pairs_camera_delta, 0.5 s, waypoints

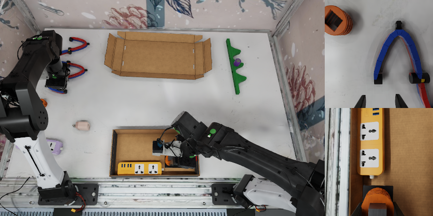R 34 175 750, -48 47 74, -2 -85 53, 34. L -406 -91 880, -23 39 89, -5 -92 38, 35. Camera 847, 2 -38 -92

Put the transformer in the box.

R: position x=+1 y=+18 z=+30 rotation rx=-0.1 ry=-0.5 rz=+0.2 grip=-34 | L: position x=+0 y=+0 z=+0 rotation rx=+0.0 ry=+0.1 rz=+0.0 grip=+1
